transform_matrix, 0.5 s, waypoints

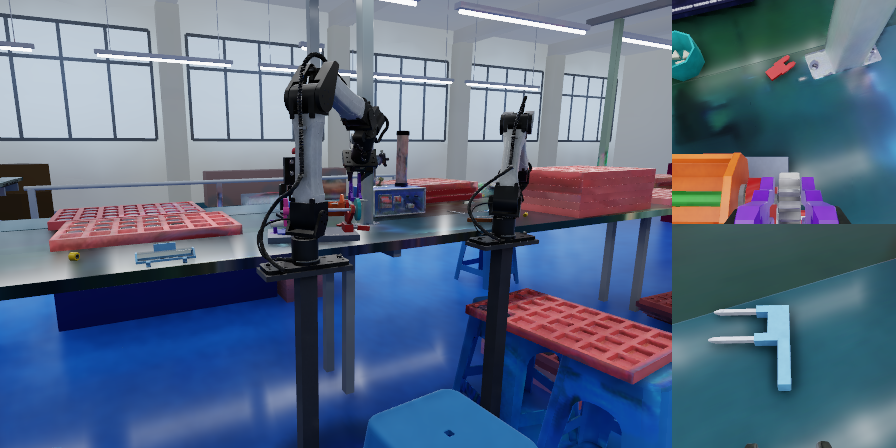R 374 -696 50, 76 -36 -55, -39 -92 6, 26. L 302 19 189, 67 -18 -72, -28 -96 -2, 35. Camera -882 649 288, 89 -42 -18, -43 -90 0
right matrix: 0.527 -0.389 0.756 0.374 -0.169 -0.919 -0.355 -0.696 0.833 0.060 -0.550 0.050; gripper: 0.026
left matrix: 0.687 -0.275 0.673 0.302 -0.212 -0.961 -0.177 0.019 0.696 -0.021 -0.718 0.189; gripper: 0.035

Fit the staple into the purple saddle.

right matrix: 0.529 -0.377 0.760 0.375 -0.165 -0.924 -0.344 -0.695 0.832 0.056 -0.552 0.050; gripper: 0.025
left matrix: 0.677 -0.276 0.682 0.307 -0.201 -0.961 -0.190 0.022 0.708 -0.008 -0.706 0.187; gripper: 0.000
